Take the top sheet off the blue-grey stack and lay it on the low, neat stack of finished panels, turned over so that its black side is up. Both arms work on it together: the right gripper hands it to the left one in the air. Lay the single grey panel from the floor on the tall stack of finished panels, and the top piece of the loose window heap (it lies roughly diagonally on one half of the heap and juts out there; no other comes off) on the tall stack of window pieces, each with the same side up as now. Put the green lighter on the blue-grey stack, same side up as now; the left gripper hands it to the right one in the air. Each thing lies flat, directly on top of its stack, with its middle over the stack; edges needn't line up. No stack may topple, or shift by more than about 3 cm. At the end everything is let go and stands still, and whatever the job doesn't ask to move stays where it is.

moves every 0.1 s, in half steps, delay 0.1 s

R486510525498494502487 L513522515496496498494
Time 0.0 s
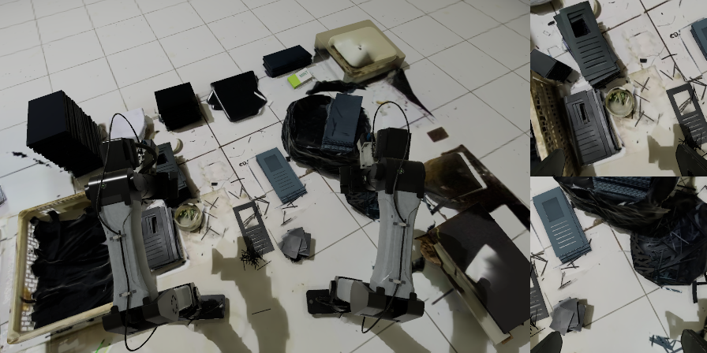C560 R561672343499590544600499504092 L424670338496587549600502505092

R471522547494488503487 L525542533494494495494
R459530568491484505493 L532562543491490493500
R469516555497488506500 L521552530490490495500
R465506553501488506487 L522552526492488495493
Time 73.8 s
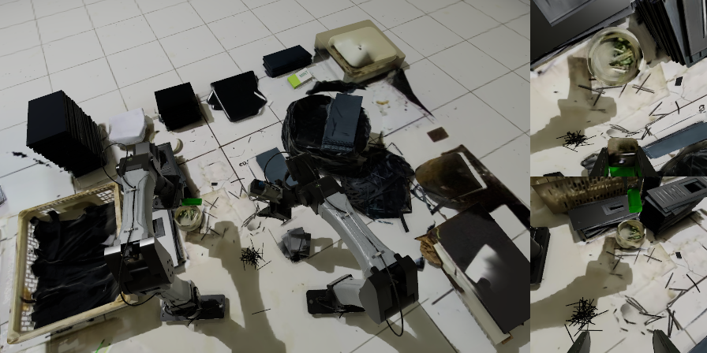C560 R490693331425566504505499600049 L430704342517598509507490599022

L574498483497494492500
L588498480495496489500
L566498482497494490500
L563498476495492491500
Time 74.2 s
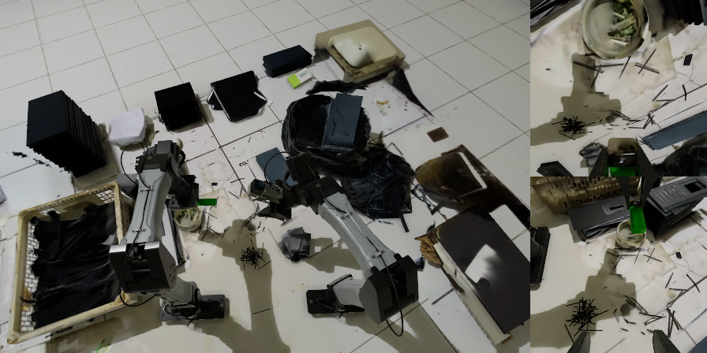C560 R490693331425566504505499600049 L442705341520598506507492599022

L569498471495494491500
L581498468493496491500
L563498472495494491500
L551498471495494491500
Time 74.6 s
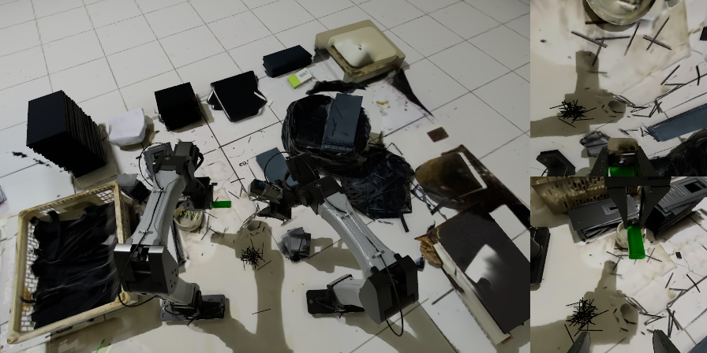C560 R490693331425566504505499600049 L454705339523597503507495600022

L543498468495494493500
L541496468497496494500
L535496471497496494500
L527498474497496494500
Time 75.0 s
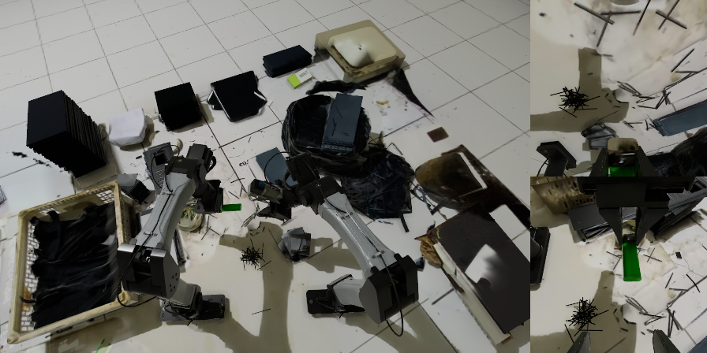C560 R490693331425566504505499600049 L462705336525597500506498600022

L522498478496496496500
L520498478498498496500
L518498478
L518498478498498496500
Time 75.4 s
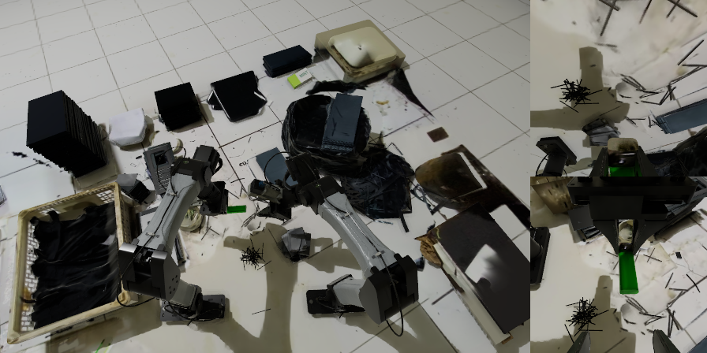C560 R490693331425566504505499600049 L465706335525597499506499600022

L516496477496498496500
L512496481
L508496483
L504496484
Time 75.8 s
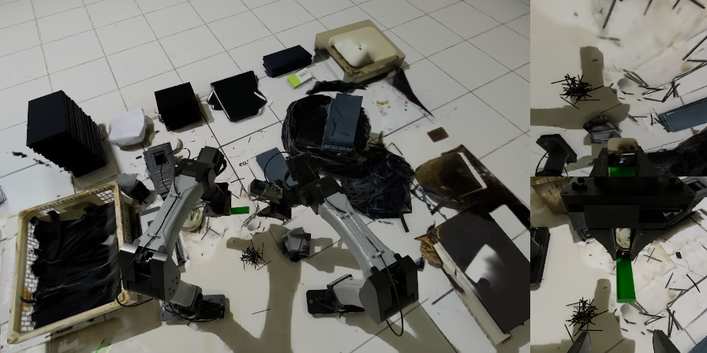C560 R490693331425566504505499600049 L467706334525597499505500600022

L501496486
L501498486
L501496486
L501498486
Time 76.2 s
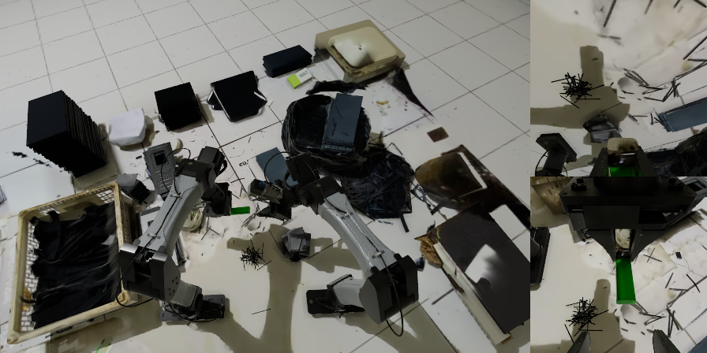C560 R490693331425566504505499600049 L467706333526597498505500600022

L501498490
L501500494
hold
hold
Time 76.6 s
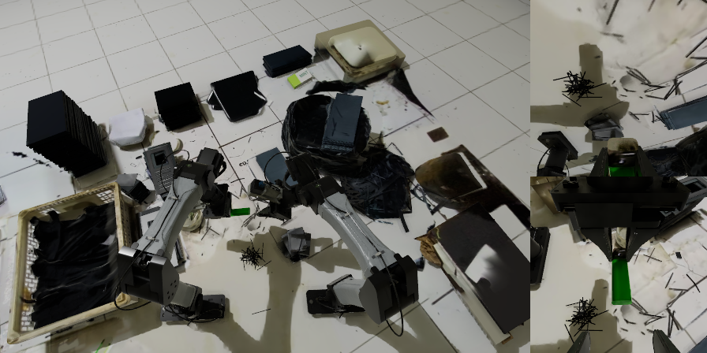C560 R490693331425566504505499600049 L468705332527596498505500600022

hold
R482516502
R465530505498498500500
R472534501
R476546500490500495500
R476542502494502497500
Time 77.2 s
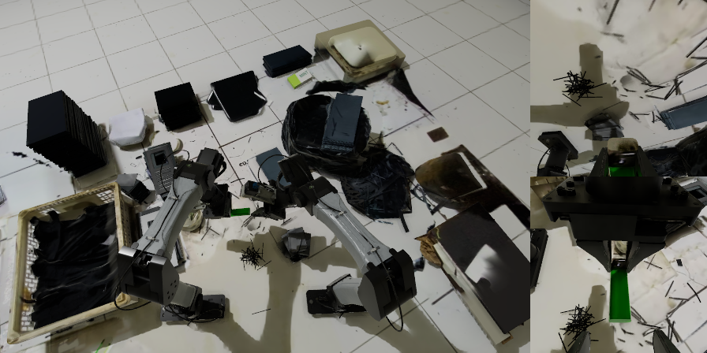C560 R486694332424564504502497600049 L468705332527596498505500600022

R478536498494502497500
R482536496490502497500
R484532500492504497500
R484532500492504497500
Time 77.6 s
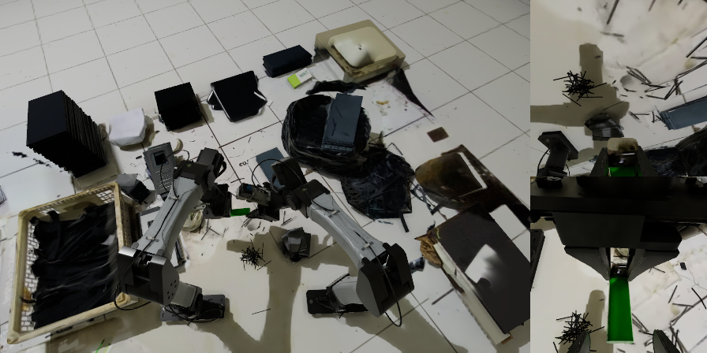C560 R481698332423564503502497600049 L468705332527596498505500600022

R492528499492504495500
R494526497494502495500
R492526499494502495500
R488528499494502497500
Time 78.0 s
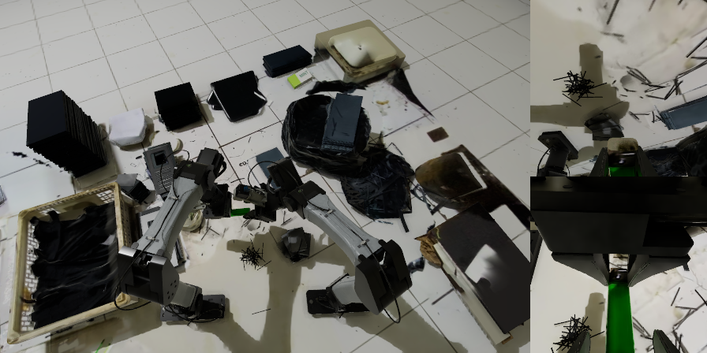C560 R479700332423564503502497600049 L468705332527596498505500600022

R488528499494502497500
R494526497494502497500
R498522498494502495500
R500518498494502495500
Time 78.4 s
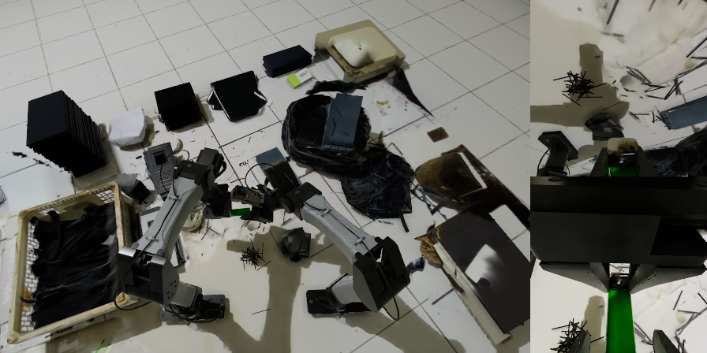C560 R478701332423564503502498600049 L468705332527596498505500600022

R500516500496502498500
R500514500
R502514500
R502514498
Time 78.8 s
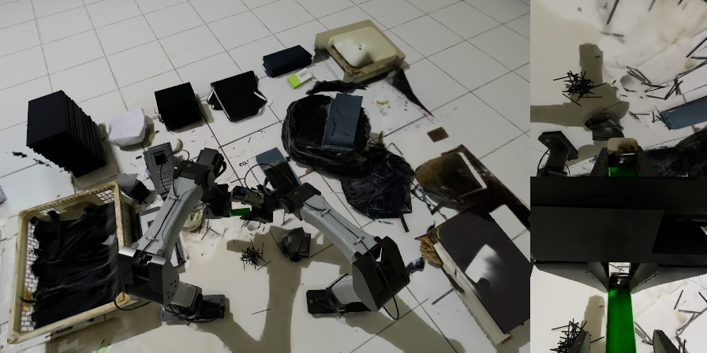C560 R477702332424564503502498600049 L468705332527596498505500600022

R500510500496502498465
R500504500498502498465
R500500500500500500484
R500500500500500500493
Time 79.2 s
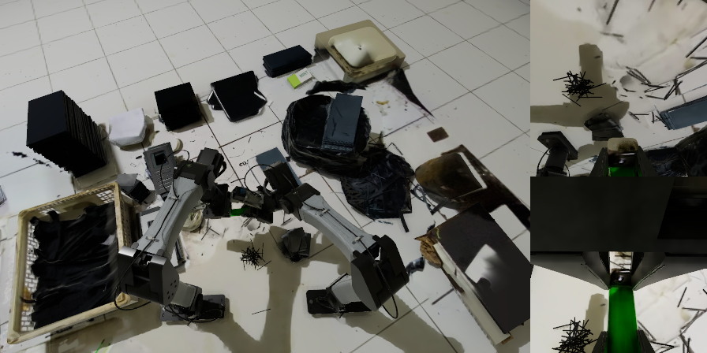C560 R478704332424565502503500600022 L468705332527596499505500600022

R500500500500500500493
R500500500500500500493
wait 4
L500500500500500500525
L500500500500500498525
L500500500500500498514
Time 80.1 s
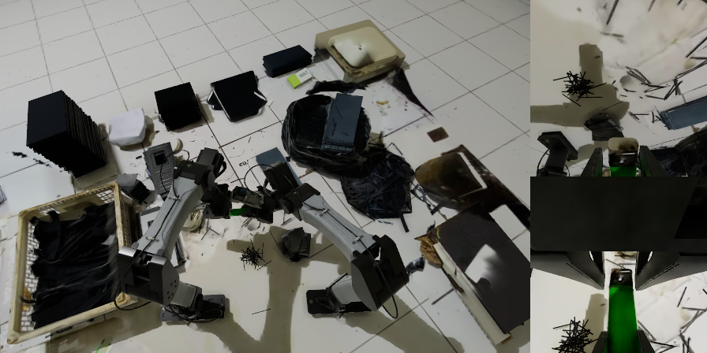C560 R478704332424565502503500600022 L468705332527596499505500600038

hold
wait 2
L488472501504504500500
L478444504506506501500
L479438512510508499500
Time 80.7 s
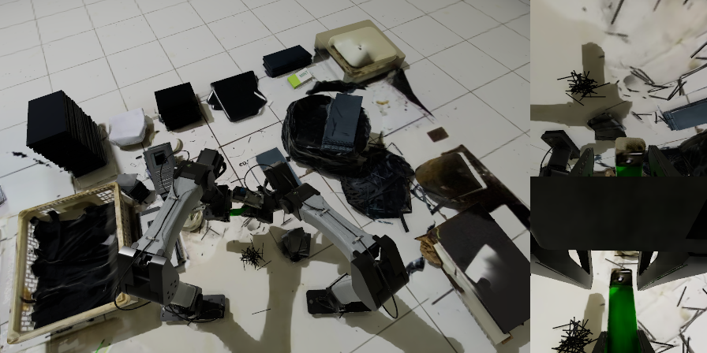C560 R478704332424565503503500600022 L467704330527596496506503600045

L475446530524520500500
L469462529528532503500
L461464530534540505500
L457462528537544508500
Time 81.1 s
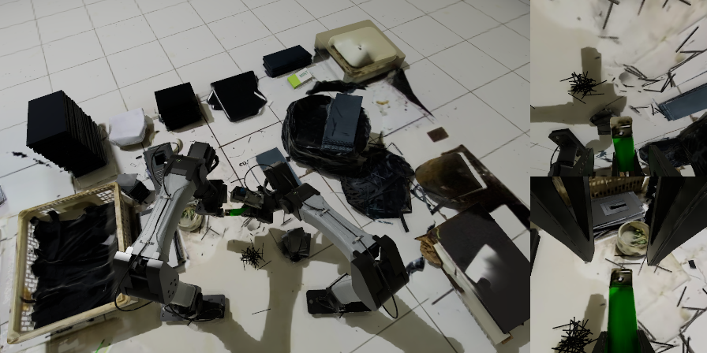C560 R478704332424565503503500600022 L464698333528596501514496599045

R501512528502508502490 L459460524537542510500
R505524555502518502490 L460460522533540511500
R509538571500526500490 L462464522531536513500
R522546581496532500490 L462466522529534515500
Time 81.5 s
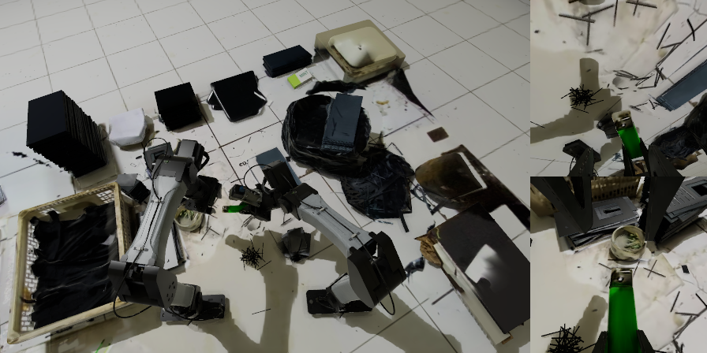C560 R476706337423563507507497600022 L458694335527596509534482592045

R530546587498536500490 L460466518529534515500
R532546585496536500490 L460464520531532515500
R536546584496536500490 L458464518531532517500
R540546584498536500490 L460464518528534519500
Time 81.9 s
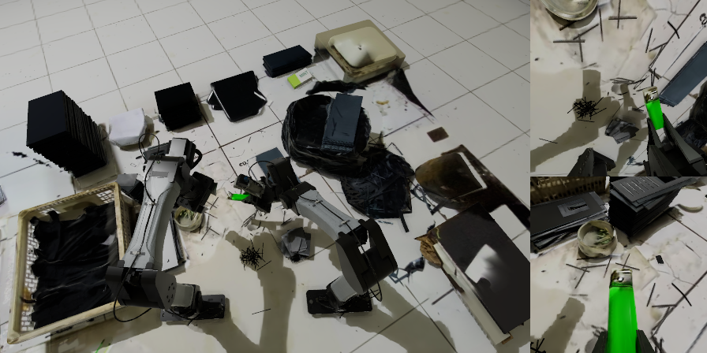C560 R477712349423561518520496598022 L455691336525596514546475585045

R544546583498538500490 L460462520528532519500
R550546581498538502490 L458462518528532519500
R555546580496540502490 L458462516528532521500
R557548578496540504490 L458462514528532521500
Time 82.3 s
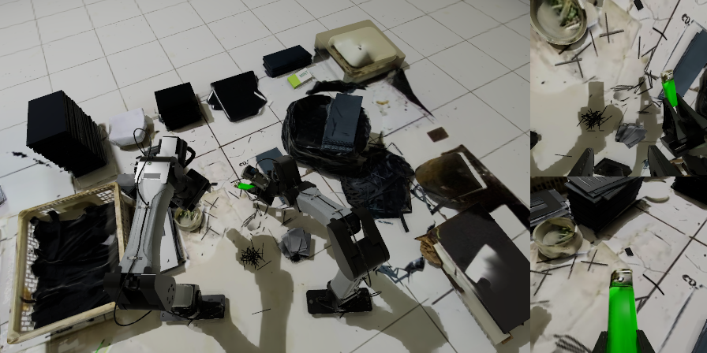C560 R482718362425559532536495593022 L450688338523595520559470575045

R559546576498540504490 L458462514528532523500
R565548575496540504490 L456460514528532525500
R567546571496538504490 L456460514528530525500
R572546567497540506490 L456460514528530525505
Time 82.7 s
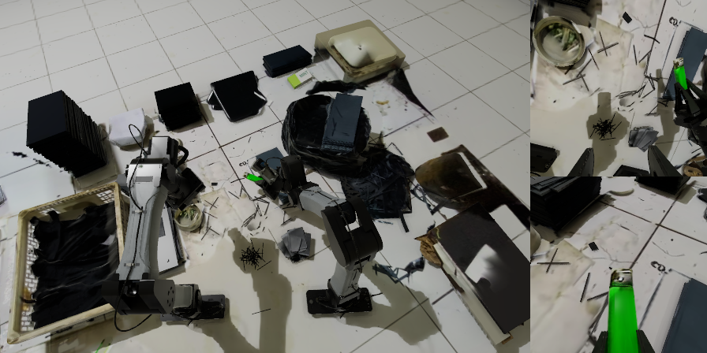C560 R490726375431555547553495585022 L445685338519595526573469561045

R574544565497540508490 L455458512528532527500
R573544557497540506490 L456460514526530527500
R579544556497540508490 L457458512525532529500
R583544554497540508490 L455458512525532529500
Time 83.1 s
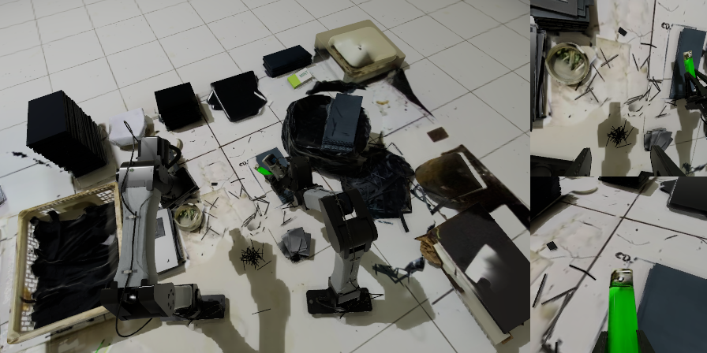C560 R497731383436551558565496576022 L441682338515594531582470549050

R582544548497538508490 L457458510523530528500
R565554534495530506490 L453454508525532533500
R548562523496524504490 L451450507527536537500
R533558513494516501490 L445448505526538541500
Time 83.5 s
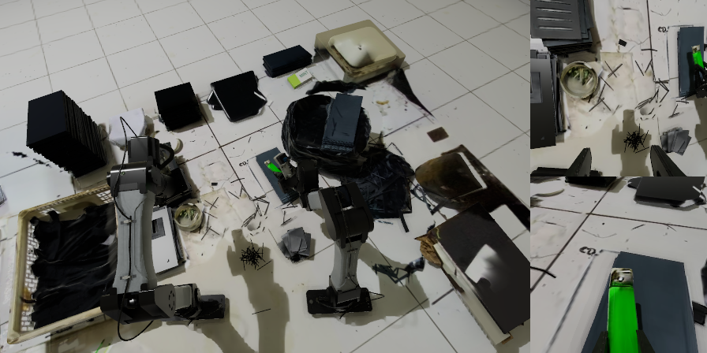C560 R505737390442547567575498566022 L436679338511592537591476534050

R529548509494514499490 L443446503526540543500
R525524510498510500490 L444446501524540546500
R525510510500510500490 L444446499524540546500
R525506510500510498490 L458456500519530536500
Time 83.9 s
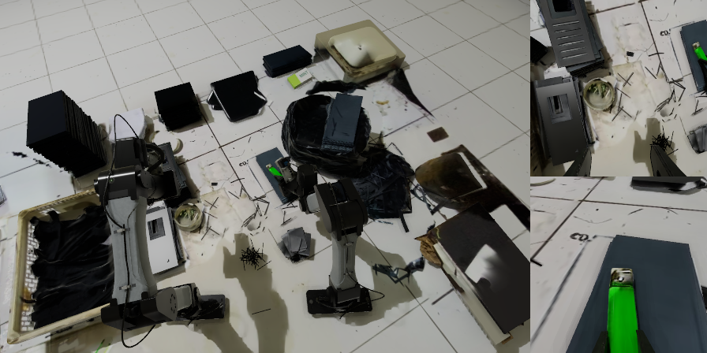C560 R506744390444548567577500564022 L430674338504590544598489515050

R525506510498510498490 L472466501514520525500
R523506510498510498490 L481474506510510517500
R523506510498510498490 L483476506509504513500
R519504508498508500527 L483476506509502511500
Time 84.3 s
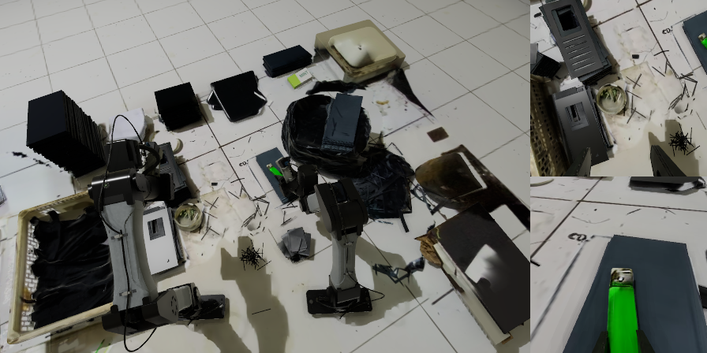C560 R507744390444547568577499564022 L427672337501588547600497504050

R516504506498506500527 L485476507509500511500
R510504503500504500516 L487484505507500509500
R498504498 L492490501504498504500
R496504498 L496494500
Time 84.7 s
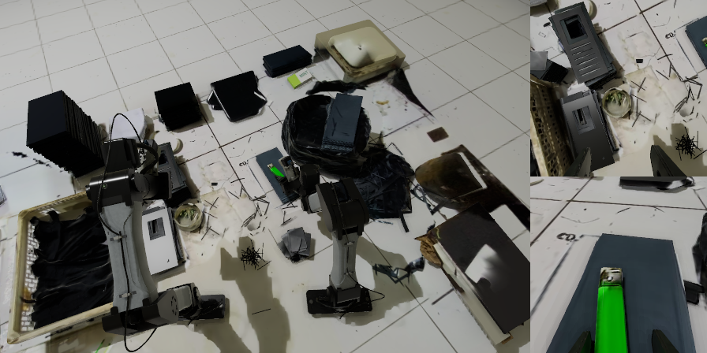C560 R510744391447548570579499561048 L425669338497587550600501503050

R496504498 L498496500
R505486486
R515468473
R521444466
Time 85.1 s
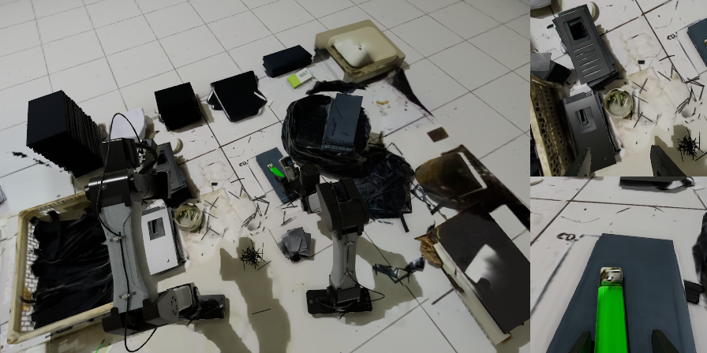C560 R510744390447548570580500561048 L425669338497587550600502504050

R525426470
R518412484508498501500
R511408491512496501500
R505418492512494501500
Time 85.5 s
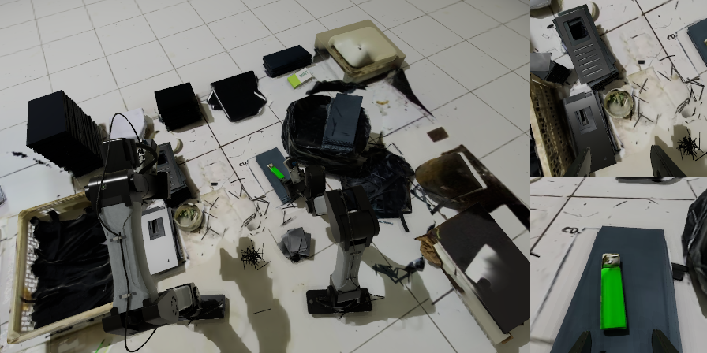C560 R514739385449552569581502559048 L425669338497587550600502504050

R503430490512494501500
R503438490510494501500
R501444492510494501500
R501444494512494501500
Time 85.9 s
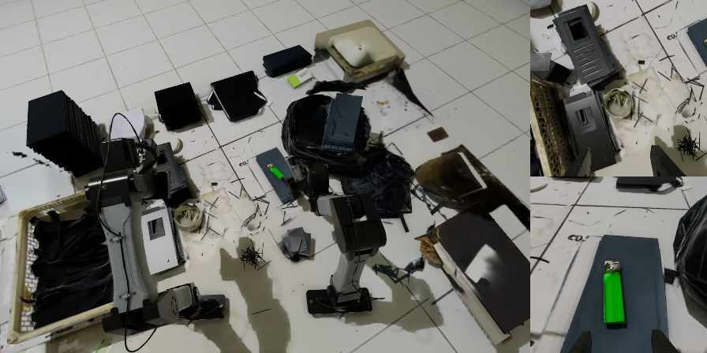C560 R516733384449552569581502559048 L425669338497587550600502504050

R501446494512494501500
R501446492510494501500
R501446492510494503500
R498450496510494503500
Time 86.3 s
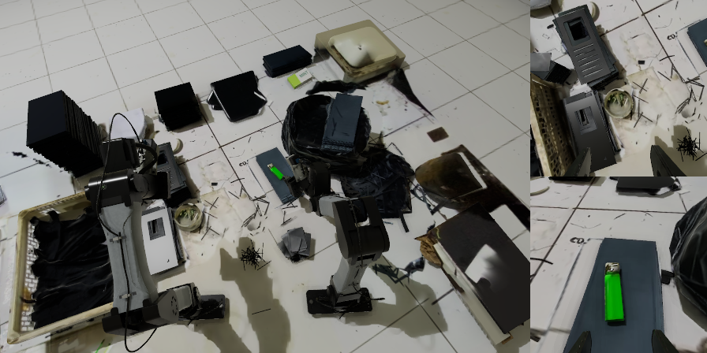C560 R516730383449552569581501559048 L425669338497587550600502504050

R498458498510494501500
R496464498510494501500
R496462500510494501500
R496462500510494501500
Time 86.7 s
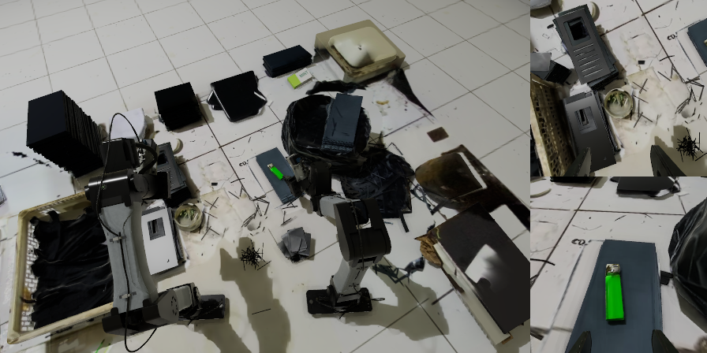C560 R516729382449552569581501559048 L425669338497587550600502504050

R496462500510494501500
R498466500510494501500
R498480500506496501500
R498492500
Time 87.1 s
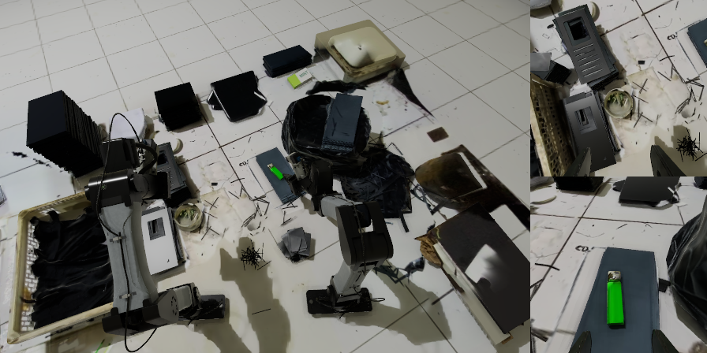C560 R516725382447549570580500561048 L425669338497587550600502504050

hold
hold
hold
hold
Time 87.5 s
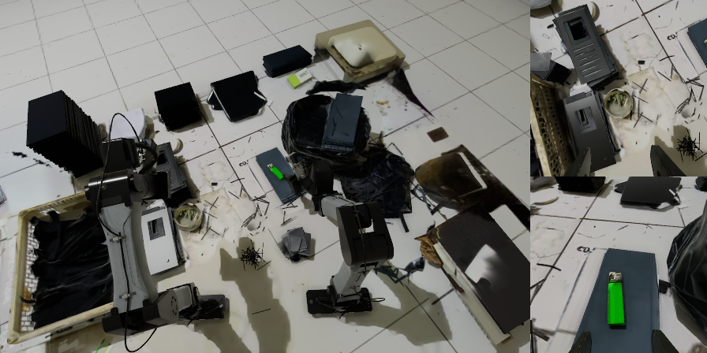C560 R516725382447548569579499561048 L425669338497587550600502504050

hold
hold
hold
hold
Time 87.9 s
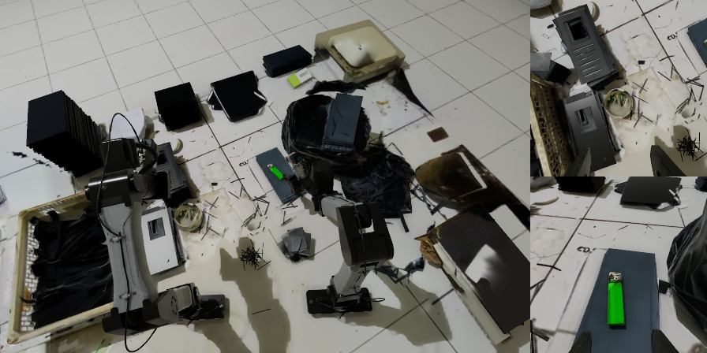C560 R516725382447548569579499561048 L425669338497587550600502504050

hold
hold
hold
hold
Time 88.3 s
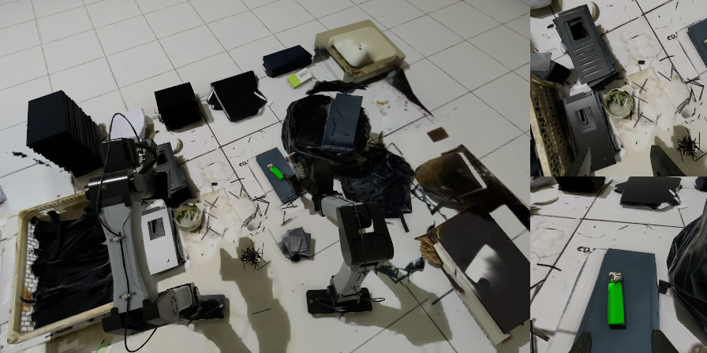C560 R516725382447548569579499561048 L425669338497587550600502504050

hold
hold
